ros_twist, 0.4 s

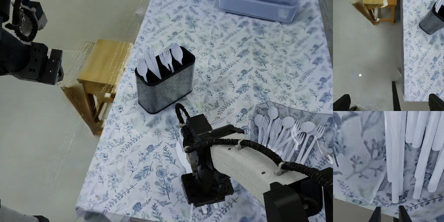R 192 -96 41, -1 5 -100, 43 -90 -5, 21. L 283 278 303, 48 2 -88, 2 -100 -2, 94. Camera -143 -79 777, 62 13 -78, 20 -98 0

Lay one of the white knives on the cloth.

right_twist: {linear: {x: 0.000, y: -0.001, z: 0.000}, angular: {x: 0.00, y: -0.01, z: 0.00}}
right_gripper: {position: 0.020}
left_twist: {linear: {x: 0.000, y: 0.000, z: 0.000}, angular: {x: 0.00, y: 0.00, z: 0.00}}
left_gripper: {position: 0.094}
